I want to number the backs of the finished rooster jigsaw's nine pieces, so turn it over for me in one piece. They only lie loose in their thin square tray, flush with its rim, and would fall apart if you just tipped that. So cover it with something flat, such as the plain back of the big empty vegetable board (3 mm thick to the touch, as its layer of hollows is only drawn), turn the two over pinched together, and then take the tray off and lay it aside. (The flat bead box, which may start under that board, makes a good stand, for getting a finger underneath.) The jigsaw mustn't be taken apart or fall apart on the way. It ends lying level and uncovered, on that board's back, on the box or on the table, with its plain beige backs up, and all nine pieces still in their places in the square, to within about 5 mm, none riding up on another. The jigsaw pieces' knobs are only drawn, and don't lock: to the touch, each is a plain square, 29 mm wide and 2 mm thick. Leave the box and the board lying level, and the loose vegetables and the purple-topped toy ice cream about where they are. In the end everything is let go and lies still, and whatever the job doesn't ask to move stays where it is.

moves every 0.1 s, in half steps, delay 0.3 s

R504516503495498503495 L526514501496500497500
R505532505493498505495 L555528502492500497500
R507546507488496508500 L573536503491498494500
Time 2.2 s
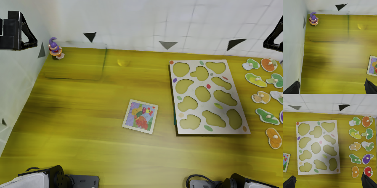C564 R571559304502588548600499497092 L433560308500589545600502496091

R504538509491496506500 L550522503494494497500
R506536511493494507495 L548522503494490497494
R506540511492494509495 L556526506494490497494
R508548510490494510500 L570536507491492494500
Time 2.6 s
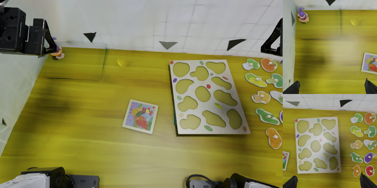C564 R572564304500590543600501497087 L443566308504592539600498493091

R504538509492494509500 L550530507493492495500
R503536509492494509494 L550530507493490495500
R504538511494494509494 L558530506492492497500
R506548511492494511500 L572538507491494496500
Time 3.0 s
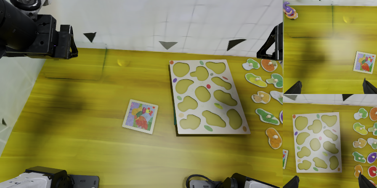C564 R573571305496592538600505498083 L454571308506593535600496493086

R505540507492494509500 L552530505492492497500
R503538507492494509495 L550530505492490497493
R504538509492494509495 L558530506493492495493
R506546511490494510500 L574538507491494494500
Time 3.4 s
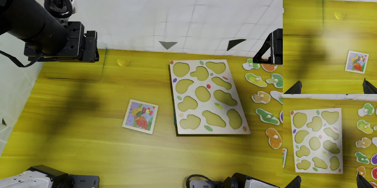C564 R574577306492594533600509500077 L464576309508595530600493494086

R504540509492496509500 L554532504491494496500
R504538509494496509495 L554532504491494496500
R505540507492494511495 L562532505491494494500
R506548509490494510500 L578538506489496492500
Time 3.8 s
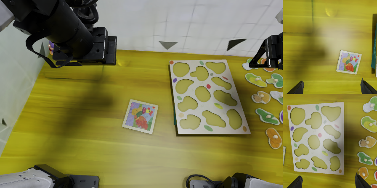C564 R575583308488595528599512501073 L474581309510596526600491496079

R505540507492494509500 L560528505491496492500
R505538507494496509495 L562524503493494493494
R507540507494496511495 L572522505494496491494
R506548509490494512500 L586528507492496490500
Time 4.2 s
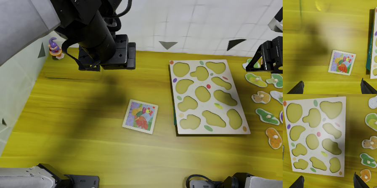C564 R576589309484596522599516502068 L484588310510597520600490497079

R503540507492494511500 L567516510494496491500
R503540507494494509494 L571510511496496487500
R505540507494496509494 L579510512497496485500
R507548507490496512500 L591518512494498487500
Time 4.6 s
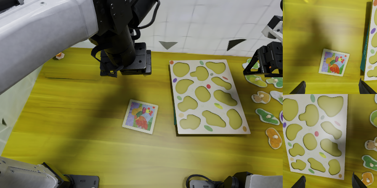C564 R577596310480597516598520502064 L493595309510599514599490499074

R505540505492496511500 L572514509494498489500
R505538507492496511495 L572514509494498489494
R506538509494496509495 L579512510494496487494
R508546512492496511500 L596520511492498486500
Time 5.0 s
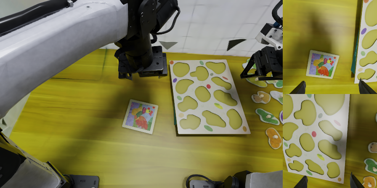C564 R578602310477597511597523503058 L504600310513599510599487500074

R506536509496496509500 L574516505494498489500
R506534511496496509495 L572518507494498489500
R508536514496496509495 L578520508494498487500
R510542514494496511500 L588528510492498486500
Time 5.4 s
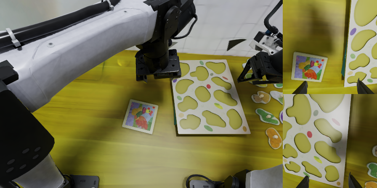C564 R579609311473596504596527503053 L515606311516599505599484502069

R510530514499496508500 L568524504492498490500
R511522518501496506500 L552526503496498491500
R511518520503498507500 L544522506498498489500
R511522520501498506500 L540526505499500492500
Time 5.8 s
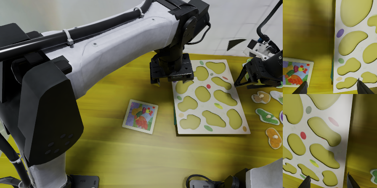C564 R580616311469595497595531502049 L524612311518598501598482504069

R509516516503498505500 L527522499497500495500
R507510518506498503500 L519524497
R507506516508500503500 L515522497
R506508513506500503500 L509528494
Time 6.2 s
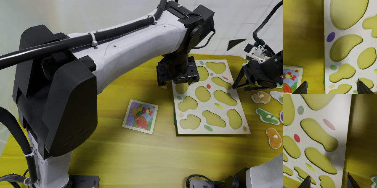C564 R580620311467594494594533502049 L528616312521598501598479505069

R504510511 L506530491
R504512509 L506530491
R503514507 L507530493
R503514507 L507530493
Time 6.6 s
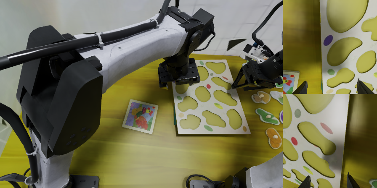C564 R581620313467594496594533503049 L529618313522598502597478505069

R502512502 L506526491
R500512500 L506520491
R500510500 L508514491
R500510500 L507512493
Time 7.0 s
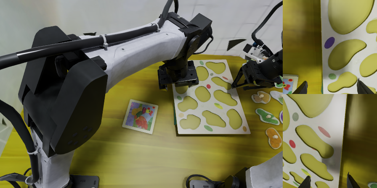C564 R581621313468595497594533503049 L529621313522598502597478505069

R500510498 L507512493
R498510498 L507512493
R498510498 L507510493
R498508498 L507510493
R498508498 L507510493
R498508498 L507510493
R498508498 L507510493
R498508500 L507510495
R500508500 L505506497
R500506500
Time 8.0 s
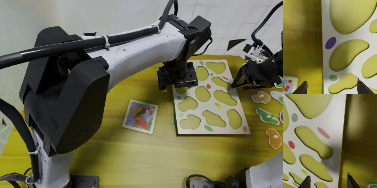C564 R581622314467595497594533503049 L529622313522598501597478505069

R500504500
hold
hold
hold
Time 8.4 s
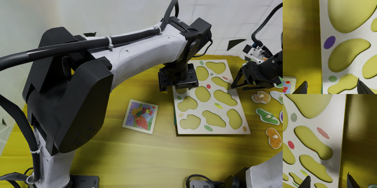C564 R581622314466594497594534503049 L530623312522598500597478505069

hold
hold
hold
hold
R501510496 L508506499500502500500
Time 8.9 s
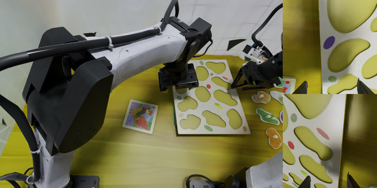C564 R581623314466594497594534504049 L530623312522598500597478505069

R501518494500504500500 L514512501500504500500
R501522494 L512520502
R501520496 L509520504
R500516498 L505510505
R498516498 L500512502
R498514500 L498516500
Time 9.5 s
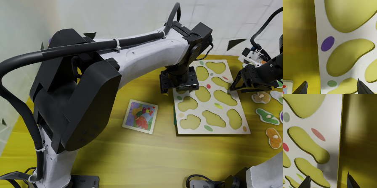C564 R582626313466594498594534503049 L532626312522598500597478504069

R500516500 L498518500
R500510500 L498514500
R498508498 L498512500
R498508500 L500510500
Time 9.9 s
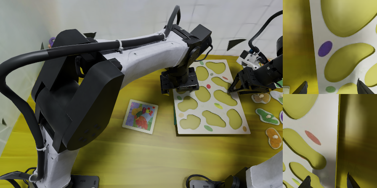C564 R581629313466594498594534503049 L532628312523597500597477504069

R500506500 L498508500
L498504500
hold
hold
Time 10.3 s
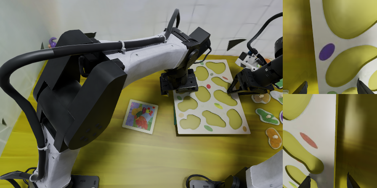C564 R581630313466594498594534503049 L532630312522597500597478504069

hold
R498498500 L500502500
L502502500
R488498500 L512500502
R480498500500500502500 L520498502
R465496502499500506500 L536490500501502494500
R455494502501500508500 L547484498500504490500
R449490503500498510500 L547478496498504487500
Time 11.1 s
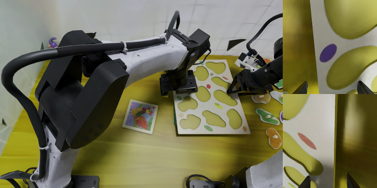C564 R581631312464593498593536502049 L533631312522597500597478503068

R443488502501498514500 L545472496499504486500
R449486503502498513500 L543472496499504484500
R457486502502498511500 L543470496501504484500
R459450503502498511500 L540424495501504484500
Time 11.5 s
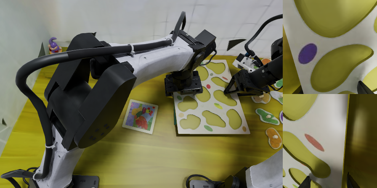C564 R577631312461592498592539501049 L536631311524597498597476502068

R459412503502498511500 L540378495499504486500
R443406512505498507500 L522380500501506482500
R434412529516500503500 L514404515509508475500
R404434525513502504500 L483428513507510475500
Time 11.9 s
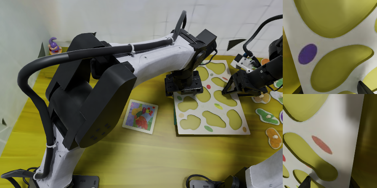C564 R575629310457590493590543498049 L535627309520598494598480503068

R379446519510504510500 L459434513506512477500
R378456512508504514500 L458442507506514479500
R377460506506506513500 L458448507506516477500
R375462506505508515500 L458450507508518477500
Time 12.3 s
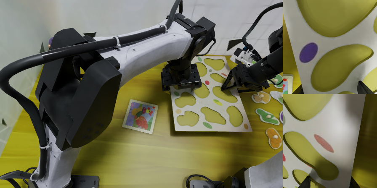C564 R569623313462592497593538500050 L528622312521598495598479503069

R377460504505508515500 L462450505506518477500
R376458502505508515500 L460450509508518477500
R374458502503508515500 L458452509508518477500
R378458500503506515500 L464452508508516477500
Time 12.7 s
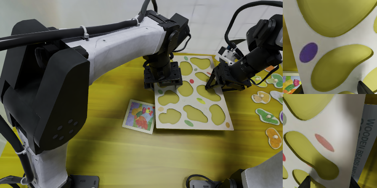C564 R556623313463593497593537498050 L515622313522597493598478501069

R376458500505506517500 L462454509508518477500
R372458497503506517500 L460454509508518477500
R379456496503506517500 L464454506508518477500
R375454496503506515500 L462456505509518475500
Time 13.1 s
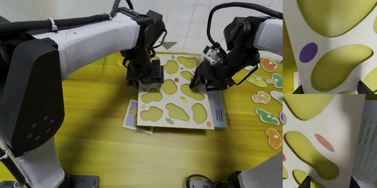C564 R543622313463593498593537495050 L502622315522597492597477498069

R373452495505506515500 L460456507509518475500
R377452494505504515500 L464456506508516477500
R377456494503504515500 L464456506508516477500
R375458496505504515500 L462458505508516477500
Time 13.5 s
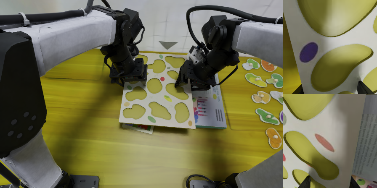C564 R530622314464593499593536491050 L489622317523597492597477495069

R378458498505504515500 L466458508509516475500
R376458500505504515500 L464462510511514475500
R373456504505502515500 L462466509511516475500
R377456508505502515500 L464466508510514477500
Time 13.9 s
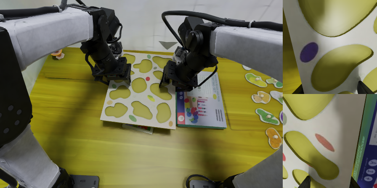C564 R517622313465594500593535487050 L476622318523597490597476491069

R373456507505502515500 L460466507510514479500
R369456507505504515500 L456466508508514479500
R373456507507504516500 L460466507508514479500
R372456509507504518500 L459468515510514479500
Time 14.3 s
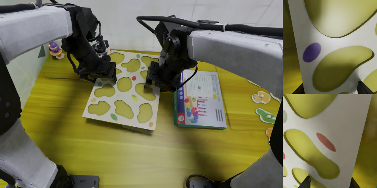C564 R505622312466594501593533485050 L464623321525597491596474488069

R370456509505504515500 L458468521512516480500
R375456508507504516500 L461470523511514482500
R375462506507506516500 L461478523509514481500
R381468505506506513500 L467482523507514481500
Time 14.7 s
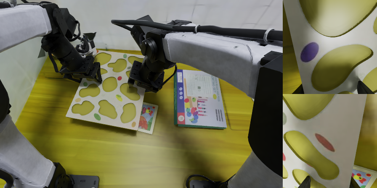C564 R491621313466594502593533482050 L450622320525596490595474485069

R383472507506504513500 L469484523507512481500
R408468506508502514500 L493480517509510481500
R428478503508502514500 L514488513507510481500
R440486503508500514500 L524494512507508481500
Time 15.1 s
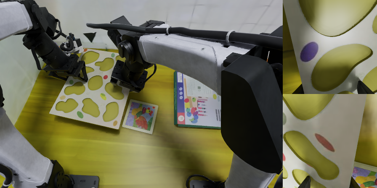C564 R478622314467594503592533479050 L438623322525596490595474482069

R440496505508498514500 L526500513507506481500
R445496502508498512500 L529500507506506481500
R450494497506498511500 L534500502504504478500
R452494493506498511500 L537502497502504478500
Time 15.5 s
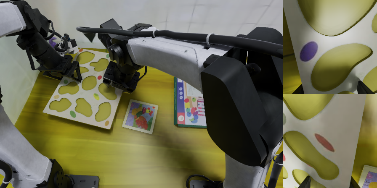C564 R475625314466594504591534478050 L435625324523597491595475479069

R455498492504496511500 L540506493500504478500
R457498490504496509500 L542508491498504477500
R457500490504496509500 L542508491498504477500
R457494490504496509500 L542502491498504477500
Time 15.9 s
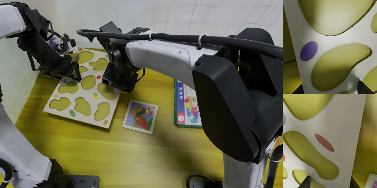C564 R474627315465594505591535477050 L434627325523597493595476478069

R457488492504496509500 L542496491500504478500
R457482492506496511500 L542490493500504478500
R457482492506496511500 L542488493500504478500
R459480493506496509500 L542488493500502478500
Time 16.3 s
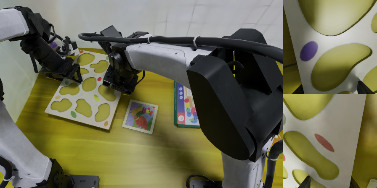C564 R474629315465594505591535477050 L434629325523597492595476478069

R459478493504496509500 L544488494500502478500
R459478493504496509500 L544488494500502478500
R459478493506496509500 L544488494500502478500
R459478493506496509500 L544488494500502478500
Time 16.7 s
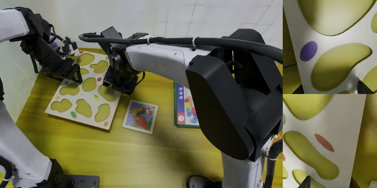C564 R474630315465593505591535477050 L433630325523597492595476478069

R459486493504496509500 L544498494500502478500
R459494493506496509500 L544508494500502478500
R458500495506496509500 L544516492500502478500
R459502493504496509500 L544520492498502477500
R456500494504494511500 L544520492498502477500
R456498494506494511500 L542520491498502477500
R456494494506496511500 L542512491498502477500
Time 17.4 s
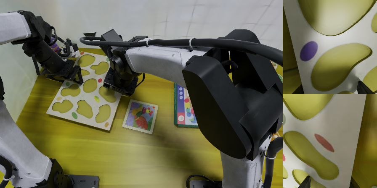C564 R474633315465594505591535477050 L434634325523597493594476478069

R456494494506496511500 L543512487496502479500
R469502494505496505500 L530512489497502483500
R479510494504498501500 L518512493498502489500
R491512494503500496500 L505510495499502494500
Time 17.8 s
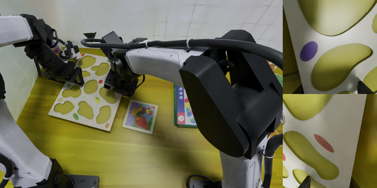C564 R474633315465594506591535477050 L434634325523597493594476478069

R501516492503500494500 L492506497498502498500
R510510492503502492500 L484500499498502500500
R520504489501502492500 L475492504
R518478489501500492500 L479460506
R516450489501500492500 L478426508
R512424490503500494500 L492400509508500501494
R502398502510500500500 L504386513514500502494
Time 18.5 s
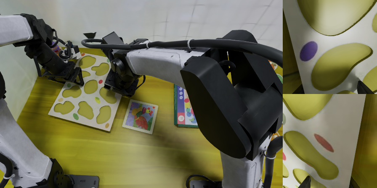C564 R474633315465593506591535477049 L433634324524597490594474477068

R502386511517500507494 L531402499516500503491
R511388506521500510494 L550422495518498501494
R523404496519500509500 L569444480514498501500
R544436482515500507495 L578466463507496497494
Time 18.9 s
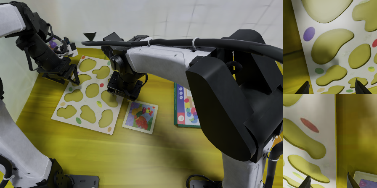C564 R479629309471596499593527475046 L434623322524596487594473478060

R556462470510500502495 L576476463505494495494
R559470468510498502500 L578478463505492495500
R535468484511498504500 L553476479507492495500
R535466484513496504500 L553476477507492495493
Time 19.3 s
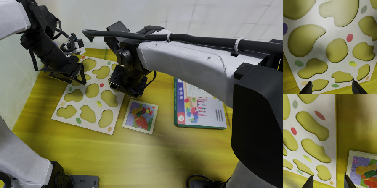C564 R484621306469595503592531475039 L446619316524596488593474475052

R540470479513496506500 L560478474507492495493
R552474469511496506500 L574478463507494495500
R533470484511498506500 L555476477507494495500
R533472484511496504492 L553478477505492495494
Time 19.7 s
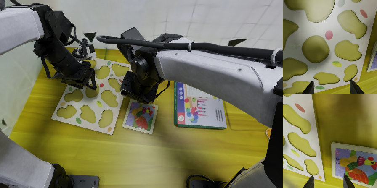C564 R492621301469595503592531475039 L456620311525596488593473476046

R538478478509496504492 L560482474505492495494
R552480469509496504500 L574482463505494495500
R534476482511496506500 L553478475505492493500
R527484487511496506500 L551482477505490493494
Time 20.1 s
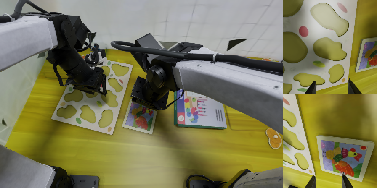C564 R499621296468595503591532475032 L466620306525596488593472475040

R524494488511496506500 L560490474505492493494
R532500481509496504500 L569492466503494494500
R523492488510496502500 L551488475503492494500
R513498496510496502500 L533500484503490494500
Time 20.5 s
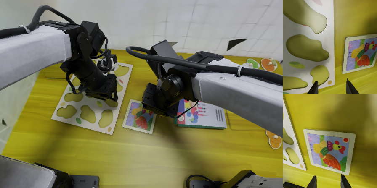C564 R506622292466594504591534475032 L476621301527596489593471475035

R506508503509496504500 L524510490505490495500
R508514501508498501500 L523514488503494496500
R506512501508498501500 L514512492503496496500
R504510503506498501500 L506510499
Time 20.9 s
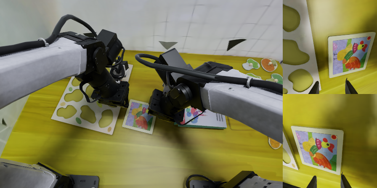C564 R509625290465594505591535476032 L483624297528596490593470476035

R502508502506498501500 L502510500
R501506504 L502510500
R502508502 L502512500
R502510502 L500514498
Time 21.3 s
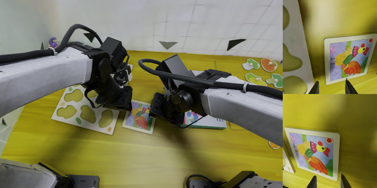C564 R509628290464593506590536476032 L485627296529595491593470477035

R502512502 L500514498
R502508502 L502508498
R502502502
R502498502
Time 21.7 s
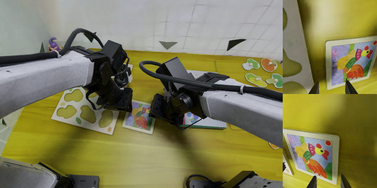C564 R509630290464593507590537476032 L485630296529595492593470477035

R502498502 L502496500
R502496502
R501496504
R501496504
R501496504
R501496504
R501496504
R501496504
R501496504
R501496504
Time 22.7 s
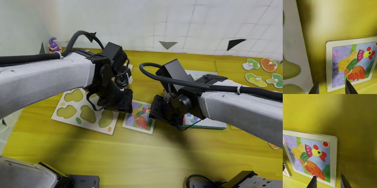C564 R509631289464593506590536476032 L485630296529595491593470478035

R501496504
R501496504
R501496504
R500496502
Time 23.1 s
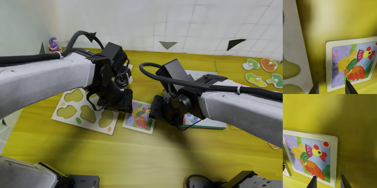C564 R509631289464593506590536477032 L485630296529595491593469478035

R500496502
R500496502
R500496502
R500496502
R500496502
R500496502
R500496502
R500496502
R500496502
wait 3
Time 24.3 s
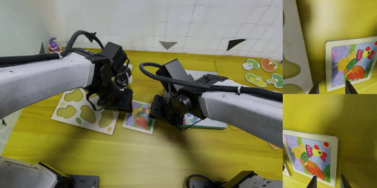C564 R509631290464593507590537478032 L485630296530595491592469478035

hold
R496506497 L507508497
R494514497500504500500 L513514494500502500500
R497524495 L512524492
R502532490496504497500 L506530491
R502530488492502497500 L500528490493502503500
